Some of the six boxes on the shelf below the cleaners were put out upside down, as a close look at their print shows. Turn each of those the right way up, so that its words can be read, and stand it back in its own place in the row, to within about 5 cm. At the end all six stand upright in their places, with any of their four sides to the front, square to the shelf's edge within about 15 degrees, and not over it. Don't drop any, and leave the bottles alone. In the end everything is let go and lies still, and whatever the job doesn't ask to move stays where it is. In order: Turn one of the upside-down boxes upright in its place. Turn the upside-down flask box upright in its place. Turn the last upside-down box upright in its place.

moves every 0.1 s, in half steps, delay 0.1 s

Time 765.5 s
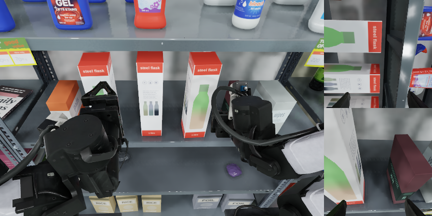C543 R558603362504541591600496497070 L470568337485497599497400497070

R566534505484476501500 L509500495502498492500
R542526509490468502500 L506500496502498492500
R523522511493462501500 L506502496501498494500
R497512507497464501500 L504502497
R479496507503470499500
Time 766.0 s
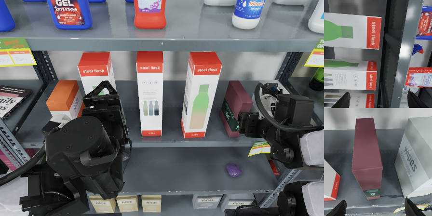C543 R570609363496549587600500505070 L472568337484497599494400496070

R475484510507478499500
R484486510505486498500
R490486511505492498500
R493488510504494497500
R497492507
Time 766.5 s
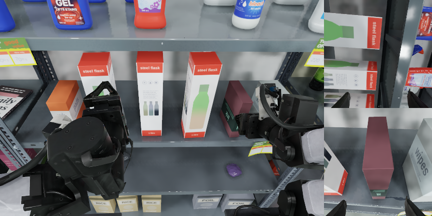C543 R568607364490547588599500512070 L472568337484497599494400496070

R498496504
hold
hold
hold
R502502510
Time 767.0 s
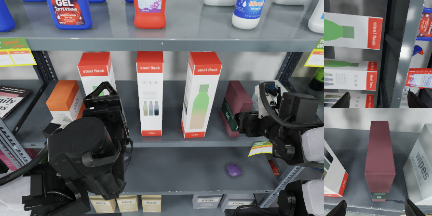C543 R568607365489547588599499513070 L472568336483497599493400496070

R505504522502500501500
R504508533
R501510538504500500500
R500512538
R495514538
